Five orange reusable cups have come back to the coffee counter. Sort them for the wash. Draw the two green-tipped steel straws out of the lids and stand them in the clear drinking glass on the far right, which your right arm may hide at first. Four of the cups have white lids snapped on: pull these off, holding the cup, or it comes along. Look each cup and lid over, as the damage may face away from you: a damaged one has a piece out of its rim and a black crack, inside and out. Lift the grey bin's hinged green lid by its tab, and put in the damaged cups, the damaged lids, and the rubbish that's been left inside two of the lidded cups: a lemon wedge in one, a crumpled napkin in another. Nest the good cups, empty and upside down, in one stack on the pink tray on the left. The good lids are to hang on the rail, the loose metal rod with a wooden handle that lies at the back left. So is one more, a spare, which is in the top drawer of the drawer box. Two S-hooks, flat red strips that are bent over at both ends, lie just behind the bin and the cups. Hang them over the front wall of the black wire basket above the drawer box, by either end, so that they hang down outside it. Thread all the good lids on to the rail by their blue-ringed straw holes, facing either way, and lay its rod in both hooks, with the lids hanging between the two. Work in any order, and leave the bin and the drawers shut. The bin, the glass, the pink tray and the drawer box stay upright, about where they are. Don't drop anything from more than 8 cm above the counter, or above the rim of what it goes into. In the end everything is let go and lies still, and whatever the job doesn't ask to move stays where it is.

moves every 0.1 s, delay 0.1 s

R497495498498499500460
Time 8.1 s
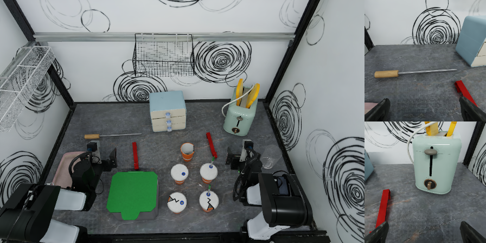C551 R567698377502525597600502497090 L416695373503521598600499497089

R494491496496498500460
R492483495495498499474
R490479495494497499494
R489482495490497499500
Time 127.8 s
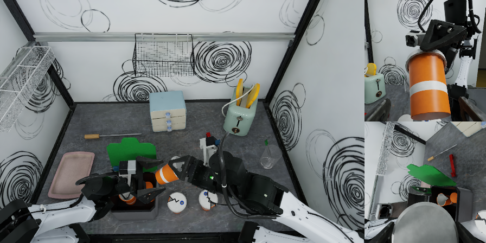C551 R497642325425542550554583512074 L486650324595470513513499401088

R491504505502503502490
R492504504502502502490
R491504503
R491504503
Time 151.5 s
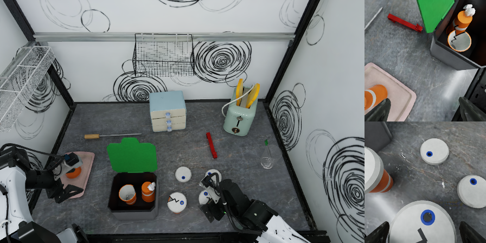C551 R527704322456577546572500569089 L407676330549580534556501417088

R499499499 L510493500503500494500
L509493500503500495500
L509493500503500495500
L509492500503500495500
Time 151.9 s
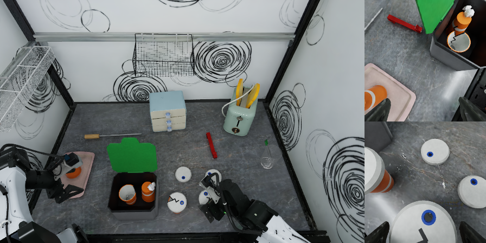C551 R527704322456577546572500569089 L408676329550580534556500417088

L509493500503500495500
L509493500503500495500
L509493500503500495500
L509492500503500495500
L509493500503500495500
L508494500502500495500
L507495500502500496500
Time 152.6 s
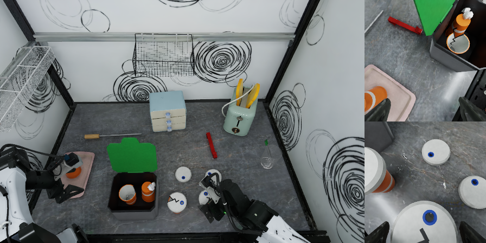C551 R526704322455577546572500570089 L408675329550579535556501417088

L506495500501500496500
L506495500501500496500
L506495500501500496500
L505495500502500496500
L505495500501500497500
L505495500502500497500
L505496500501500497500
L505496500501500497500
L505496500501500497500
L505496500501500497500
R500500500500500500471 L513496500501503495500
R500500500500500500471 L520497499502506493500
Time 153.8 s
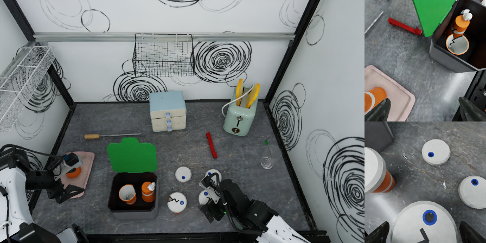C551 R526704322455577546572500570083 L409675329551578535556500417088

R500500500500500500484 L530499498502510489500
R500500500500500500487 L537501497502513487500
R500493500500500500487 L544500497502515485500
R500487500500500500487 L548499497503515483500
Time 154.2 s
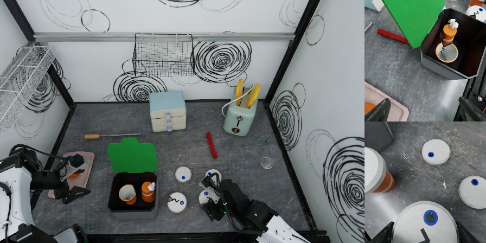C551 R526704322455577546572501570074 L417676328562573529547496412088

R500485501 L537497500503511486500
R499475501 L536495502504510485500
R499467501 L539492503505510483500
R499469501 L536494502505509484500
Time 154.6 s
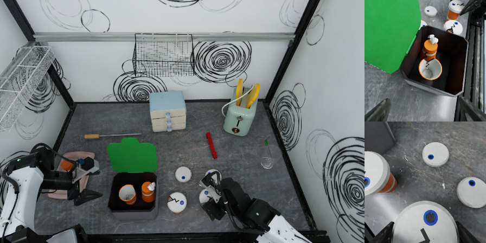C551 R526699322455577546572501570074 L430677327575563519532491406088

R500465501 L536491502505507483500
R501464499 L537488504506506483500
R501463499 L536487503506506483500
R499461500498502502490 L536485504506504482500
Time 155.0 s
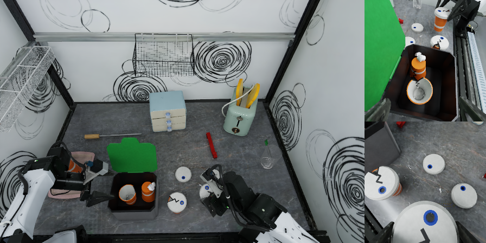C551 R526688322454576546572501570074 L442676325585551512520489403088

R499462499496504504490 L536483506505503481500
R496464500493507509490 L535481506506503481500
R492466502492509513490 L531479508506502482500
R490469502490511517490 L526478510505501484500
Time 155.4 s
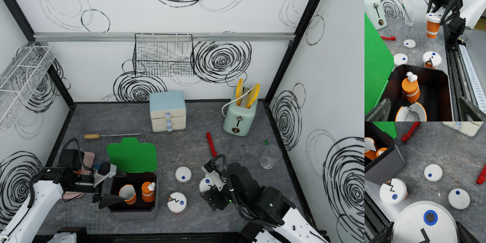C551 R525675323452574547574506567074 L453674323593537508513490401088

R488469502490511519490 L524478510505500485500
R487466503490512520490 L522477509506500486500
R485464503490512521490 L521477508506500487500
R485464504490512522490 L520475509507499487500
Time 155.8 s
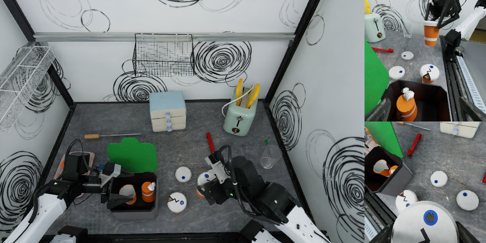C551 R522667323445570545578524558074 L460672323597525508511489401088

R485464506490513522490 L520474509507499487500
R484462507491513523490 L520473508508498487500
R482459508492513523490 L521471509509497486500
R482457508492513524490 L521468510510495485500
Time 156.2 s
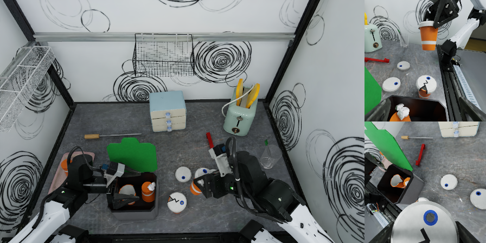C551 R519659324438564545578544544074 L466670322599515505507488401088

R483456508493513524490 L521467510511494484500
R482456508493513524490 L523462510511492482500
R482455509493513524490 L524461510511492480500
R484456510494513523490 L526456509511491477500
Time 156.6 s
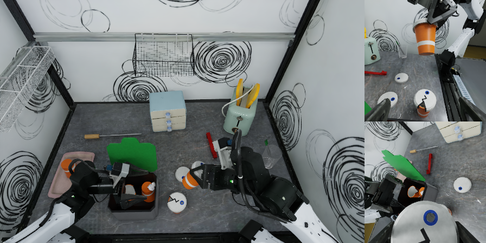C551 R514650325432556547572563530074 L473666322600504505505490401088

R486458511495513522490 L527452509512490475500
R489464510497511518490 L521453509512489476500
R492470509499509514490 L512455508511489478500
R494475508500507511490 L505459509510490481500
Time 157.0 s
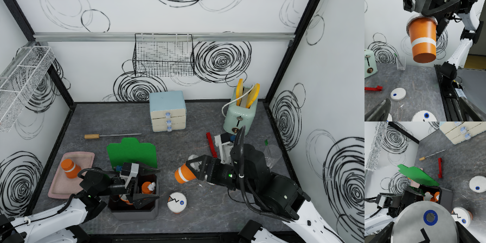C551 R511642326428548550563576518074 L483661322599491506505492400088

R495478507501505509490 L503465507508492484500
R496479507502504508490 L504470506507493486500
R496480506503503507490 L502473504506494488500
R496479506503504507490 L502473504506494488500
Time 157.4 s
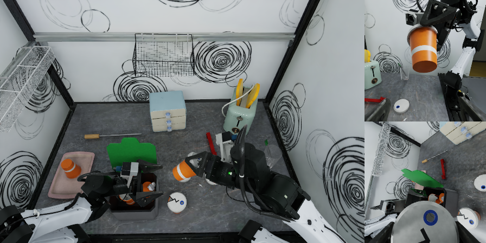C551 R510640327427546551559579513074 L485657323598482509509496400088

R495477506502504508490 L503472504506494487500
R495477506503504507490 L503474504505495489500
R496480506504503506490 L500476505505495490500
R497483505504503505490 L498474505505495490500
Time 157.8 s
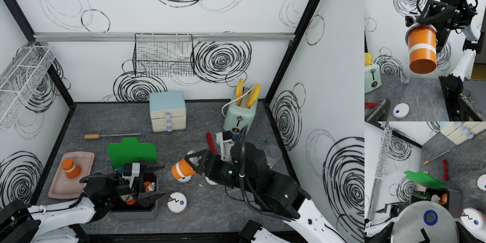C551 R509638327427545552557581510074 L487656323597479510510496401088

R498484505504502505490 L498475504505496491500
R498484505504502505490 L498477504504496492500
R498484505504502504490 L498478504504496492500
R498485505504501504490 L499478504504496492500
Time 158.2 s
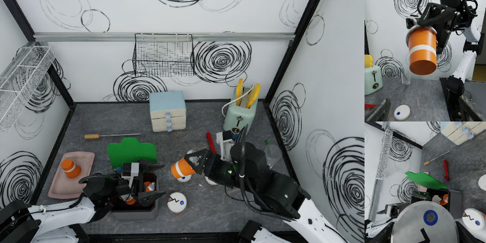C551 R509638327427544552557582510074 L487656323597477511511497401088

R498485505504501504490 L498478504504497492500
R498485504504501504490 L499478503504497492500
R498485504504501504490 L499478503504497492500
R498485504504501504490 L499479503504497493500
R498485505504502504490 L499479503504497493500
R498485504504501504490 L499479503504497493500
R498485504504501504490 L499479504504497493500
R498485504504501504490 L499479504504497493500
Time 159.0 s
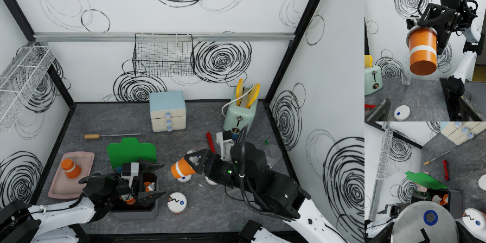C551 R509638327427544552557582510074 L487655323597477511511497401088

R498485504504501504490 L498481503504497493500
R498485504504501504490 L498485502503497494500
R498485505504502504490 L499486502503497494500
R498485504505501504490 L499487502503497495500
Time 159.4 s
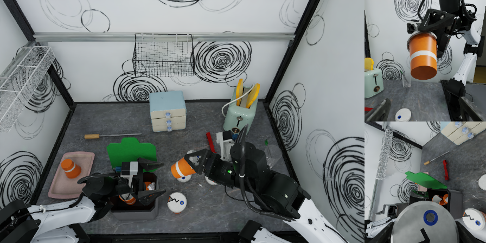C551 R509638327427544552557582510074 L487653323596475511511498401088

R498485504504501504490 L499487502503497495500
R498485505504501504490 L499488502502498495500
R498485505504501504490 L499488502502498495500
R498485504505501504490 L499488502502498495500
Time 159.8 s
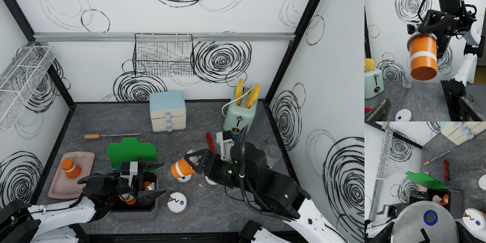C551 R509638327427544552557582510074 L487653323596474512512498401088

R498485504505501504490 L499488502503498496500
R498485504504501504490 L499488502503498496500
R498486505504501503490 L499488502502498496500
R498486505504501503490 L499488502502498496500
R498486504504501503490 L499488502503498496500
R498486504504501503490 L499488502502498496500
R490490502504501504490 L499488502503498496500
R483495500504500505490 L499488502503498496500
R474502499503500506490 L499488502503498496500
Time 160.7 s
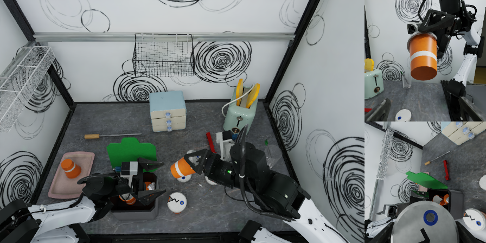C551 R508637326426543552556582511074 L487653323596474512511498401088

R473509502502502505490 L499488502503498496500
R479506506502504505490 L499488502502498496500
R482501508503505505490 L499489502502498496500
R484498509504505505490 L498491501502498496500
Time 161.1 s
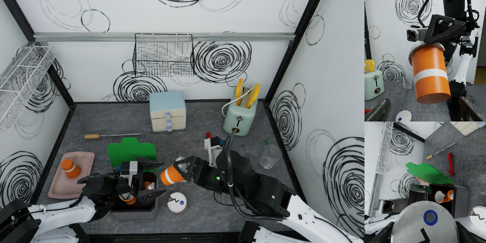C551 R501643324424544549555583511074 L487652323596473512512499401088

R484497507503504505490 L499493501502498497500
R486498507503504504490 L499494501501499497500
R489498507503504504490 L499495501
R490498505503503504490 L499496500
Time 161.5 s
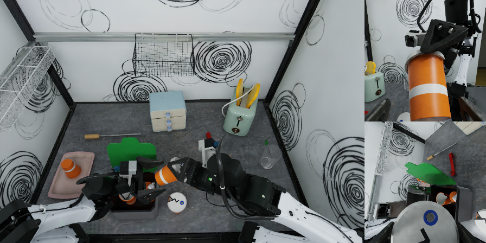C551 R496644324425543550555583511074 L486651324595472512513499401088

R490498505503503504490 L500496500
R489498505502503503490 L500497501
R489499505502503503490 L500497501
R492498505502503503490 L500497501
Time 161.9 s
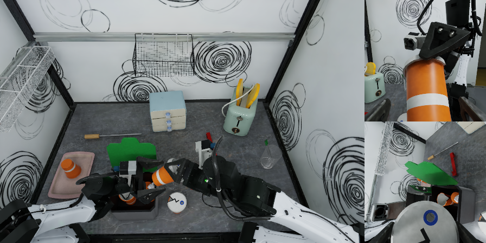C551 R494646324424542550554583512074 L486651324595472512513500401088

R495496505502503503490 L500497501
R497495505502503503490 L500497501
R497495504502502503490 L500497501
R497495504502502503490 L500497500
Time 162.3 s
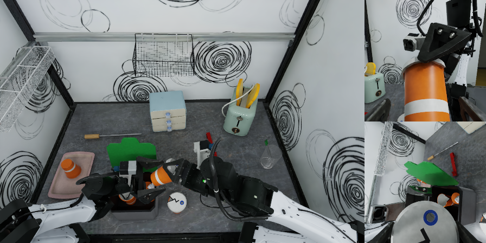C551 R493646325425542551554583511074 L486651324595471512513500401088

R497495504502502502490 L500497500
R497496504502502502490 L500498500
R497496504502502502490
R497496503502502502490
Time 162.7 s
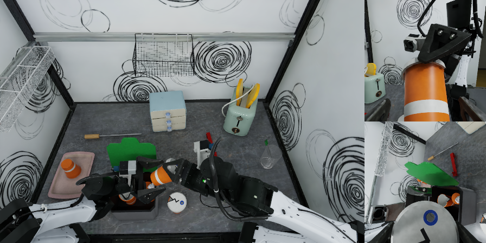C551 R493646325425542551554584511074 L486650324595471513513499401088

R497496503502502502490
R497496503502502502490
R497496504502502502490
R497496504502502503490
R496494506502502504490
R494492508503503505490
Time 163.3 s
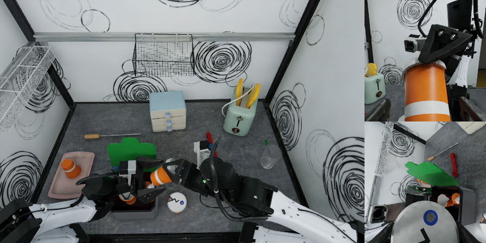C551 R493646325425541551554584511074 L486650324595470513513499401088

R494491508503503505490
R495493507503503504490
R498497504502502502490
R501500502501501500490
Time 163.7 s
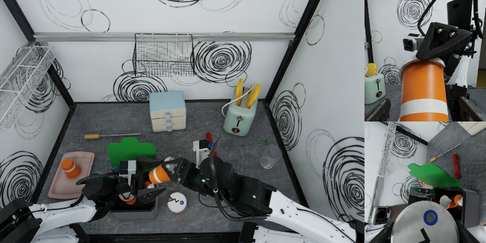C551 R492645325424539552552584512074 L486650324595470513513499401088

hold
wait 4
L500500500500500500460
L499500500500500500460
L499500500500500500460
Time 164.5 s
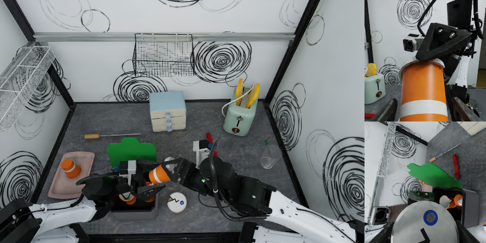C551 R492645325424540552552584512074 L486650324595470513513499401062

L499500500500499500476
L499500500500499500477
L499500500500499500477
hold
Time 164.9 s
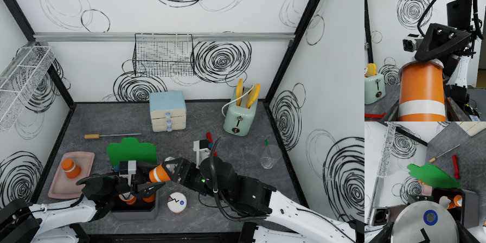C551 R492645325425540552552584512074 L486650324595470513513499401054

hold
hold
hold
R507496501
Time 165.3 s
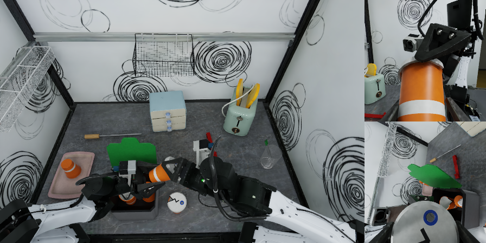C551 R492645326424539553552584513074 L486650324595470513514499401054

R513492502
R519488501
R525484502 L500502501
R524484492
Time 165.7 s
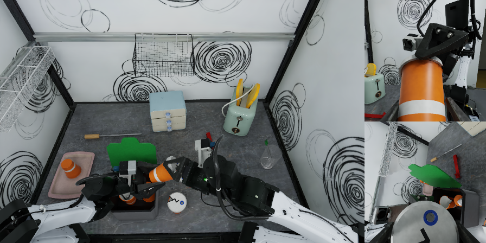C551 R495644326424538552551585513074 L487650323595470513513499401054

R516489480
R511496467498498498490
R510499465497500498490
R512499471497503498490
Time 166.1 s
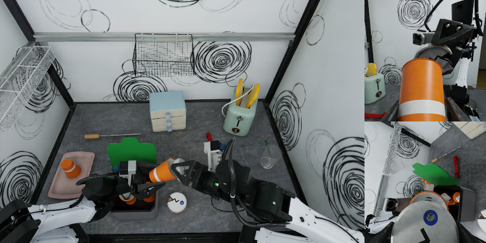C551 R499640319422537551551585516074 L487650324595470513514499401054

R513499481497505498490
R513499488498507499490
R511499491498507499490
R510499493498506499490
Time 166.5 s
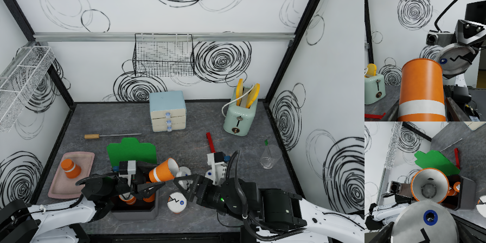C551 R501640310421537549550585516074 L486650323594470513514499401054

R509498496498506499490 L500502500
R509497498499505499490 L500502500
R507497497499504499490 L500502500
R507497496499504499490 L500502500
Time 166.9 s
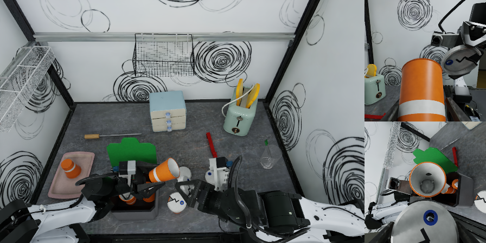C551 R502640308423538551551585514074 L486649323594470513514500401054

R506497494499503499490 L500502500
R506497496499503499490 L500502500
R505498500499504499490 L500502500
R505499502499504499490 L500502500
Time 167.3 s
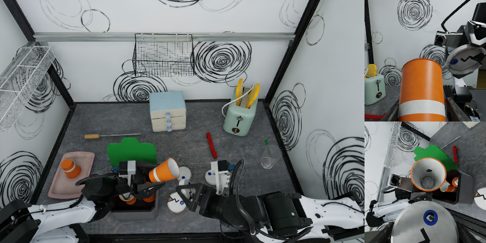C551 R503640305423538551551585514074 L486650323594470513514499401054

R504499502499503499490
R503499501
R503499500
R502499500
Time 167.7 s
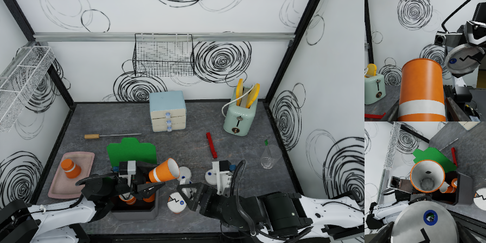C551 R504640306424538552551585513074 L486650323594470513514499401054

R502499500
R502499501
R502499500
R502499500
R502499500
R502499500
R502499500
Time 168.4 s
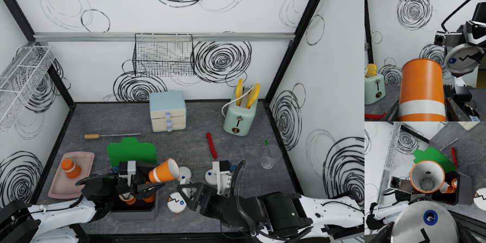C551 R504640306424538553551585513074 L486650323594470513513500401054

R502499500
hold
hold
hold
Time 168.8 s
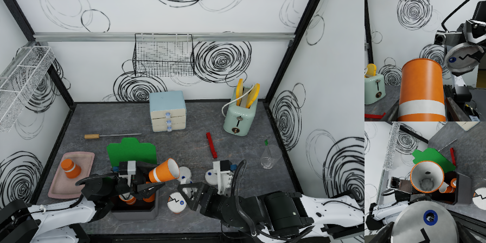C551 R504640306424539553552585512074 L486650323594470513513499401054

hold
hold
hold
L494503501500500504490
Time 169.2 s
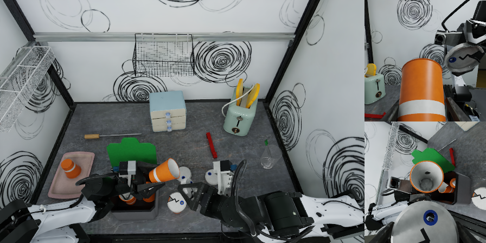C551 R504640306425539553552585512074 L486650323595470513513499401054

L488506501500500507490
L480509500500501512490
L477511496499503514490
L478517495497504517490
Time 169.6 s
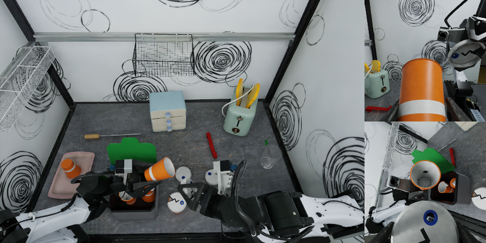C551 R504640306425539553552585512074 L481650325596476515516501401054

L480522494495505519490
L482524494494505519490
L483519495495505518490
L484514494496505517490
